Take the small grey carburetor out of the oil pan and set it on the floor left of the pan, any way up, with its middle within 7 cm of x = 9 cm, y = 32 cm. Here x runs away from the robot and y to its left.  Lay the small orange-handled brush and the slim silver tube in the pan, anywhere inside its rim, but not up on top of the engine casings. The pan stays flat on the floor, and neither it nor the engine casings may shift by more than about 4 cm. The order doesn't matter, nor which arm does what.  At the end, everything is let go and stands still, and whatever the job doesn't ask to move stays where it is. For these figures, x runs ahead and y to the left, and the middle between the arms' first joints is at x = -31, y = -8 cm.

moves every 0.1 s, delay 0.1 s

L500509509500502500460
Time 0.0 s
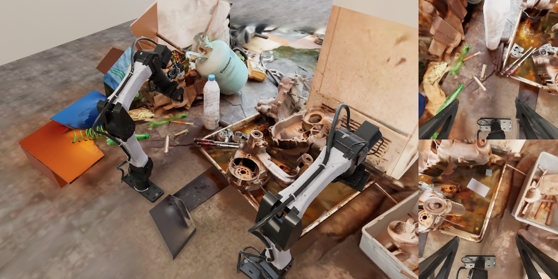C542 R600668393530587538579500439092 L461668505528587539579502439092

L499518519500504500460
L499527526499510500461
L500531528499516500479
L502526523499518500490
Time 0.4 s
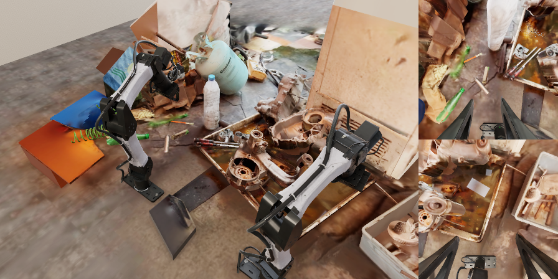C542 R600668393530587538579500439092 L461674511529588538577502437038

L504524522499521500500
L504524524500523499500
L504521521501521498500
L504524522500522498500
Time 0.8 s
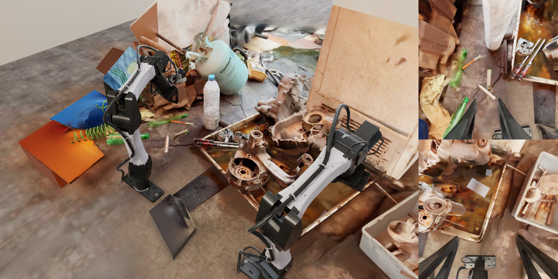C542 R600668393530587538579500439092 L460683520534589531565501424033

L504524524501523498500
L504521523501520498500
L504519525502521498500
L504516529504523497500
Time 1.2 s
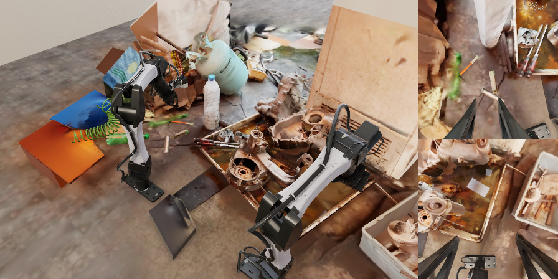C542 R600668393530587538579500439092 L460694526538590520550498414033

L504510529505520496500
L504512529505521496500
L504513532506522496500
L503511528505519496500
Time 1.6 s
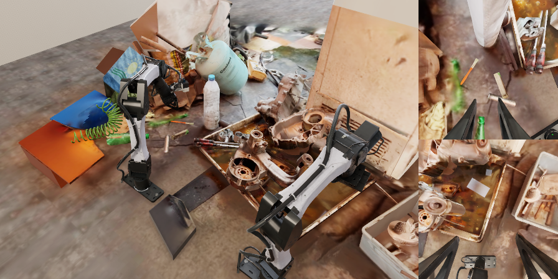C542 R600668393530587538579500439092 L460702534542590511533496406033

L502516527504520497500
L503516529504522497500
L503513527505519496500
L502518527504520496500
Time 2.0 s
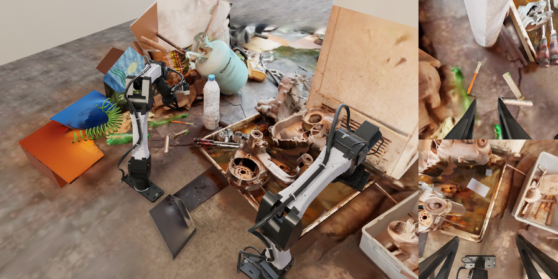C542 R600668393530587538579500439092 L460710542544590503514496401033

L501520527504521496500
L502516527505518496500
L502521523504517496500
L502518520504516496500
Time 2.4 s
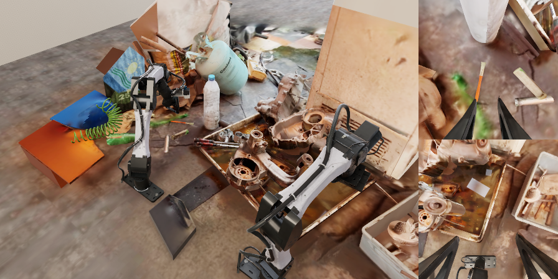C542 R600668393530587538579500439092 L459719549544589494496495400033

L502518520504514496500
L501516517503512497500
L501508512503508497500
L501506510504505497500
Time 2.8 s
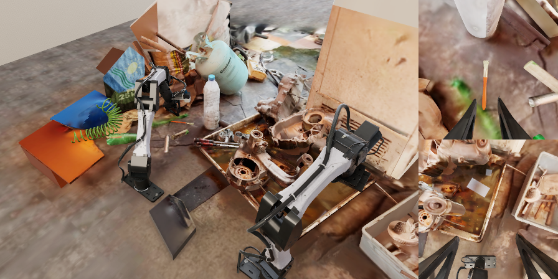C542 R600668393530587538579500439092 L460727553544589488482495402033

L500505508503503497500
L500507507502502497500
L500510507502501497500
L501510507502501497500
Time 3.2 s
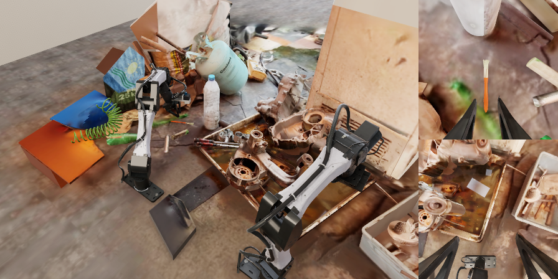C542 R600668393530587538579500439092 L459728554544589487479497402033

L501511503
L500513501
L500513500
L500510500
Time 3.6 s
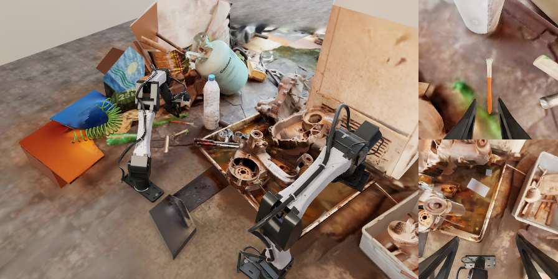C542 R600668393530587538579500439092 L460730555544589489478499403033

L500508500
L500507500
L500506500
L500506500
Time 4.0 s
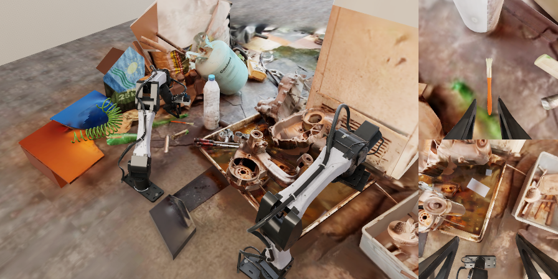C542 R600668393530587538579500439092 L459731555544589489477499403033

L501506501
L501506501
L501505501
L501505501
L501505501
L501505501
L501505501
L500504501
L500502501
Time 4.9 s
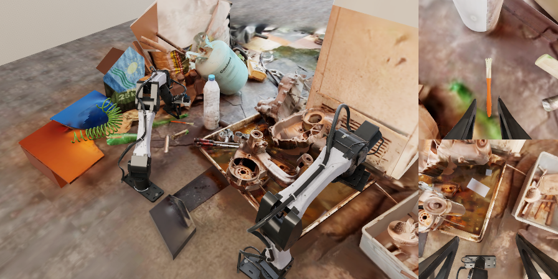C542 R600668393530587538579500439092 L459732555545589488478498403033

hold
hold
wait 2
L501503499
L500506498
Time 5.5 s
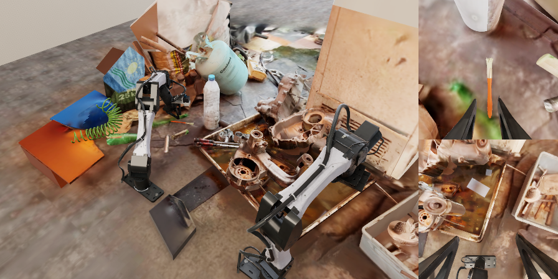C542 R600668393530587538579500439092 L459733555546588488478498402033

L500507497
L500506497
L500504497
L500503497
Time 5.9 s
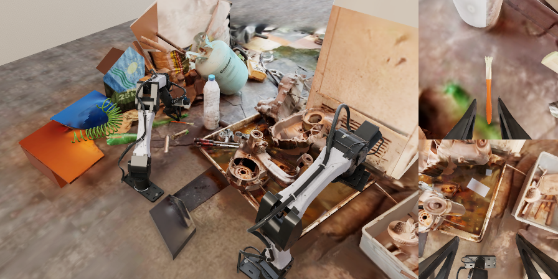C542 R600668393530587538579500439092 L459737554546588487478497403033

L500502497501499500500
L500500498
L500496498
L500494500
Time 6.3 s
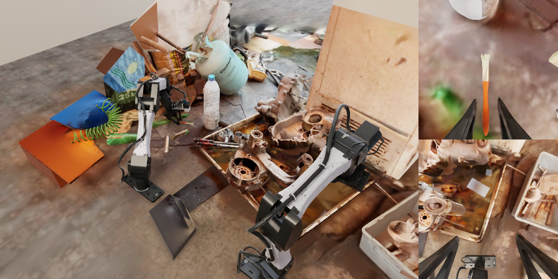C542 R600668393530587538579500439092 L459741553546587486478496403033

L500500500500500500500
hold
hold
hold
L500500501501500500468
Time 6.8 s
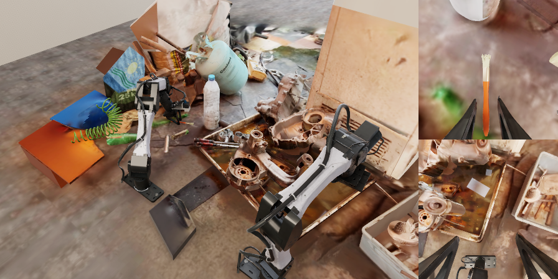C542 R600668393530587538579500439092 L459741553547587487478497402033

L500500502501500500468
L500500500500500500490
L500500500500500500491
L500500500500500500491
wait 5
L500486500
L500472500
